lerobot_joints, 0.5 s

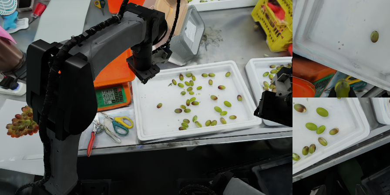R joints -36 78 58 -62 -3 -15, 207 -352 191, 15 -5 -99, -35 -94 -1, 34. L joints -30 128 111 -76 0 23, 365 -1 148, -5 3 -100, -80 -60 2, 15. Camera 50 -29 654, 43 3 -90, -1 -100 -4
{"right_j1.pos": -35.9, "right_j2.pos": 77.5, "right_j3.pos": 58.0, "right_j4.pos": -61.7, "right_j5.pos": -2.7, "right_j6.pos": -15.3, "right_grip.pos": 37, "left_j1.pos": -30.2, "left_j2.pos": 128.3, "left_j3.pos": 110.7, "left_j4.pos": -75.6, "left_j5.pos": -0.3, "left_j6.pos": 22.8, "left_grip.pos": 16}

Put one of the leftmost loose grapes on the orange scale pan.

{"right_j1.pos": -35.9, "right_j2.pos": 77.5, "right_j3.pos": 58.0, "right_j4.pos": -61.7, "right_j5.pos": -2.7, "right_j6.pos": -15.3, "right_grip.pos": 37, "left_j1.pos": -27.3, "left_j2.pos": 125.1, "left_j3.pos": 111.0, "left_j4.pos": -76.4, "left_j5.pos": -0.3, "left_j6.pos": 26.7, "left_grip.pos": 15}
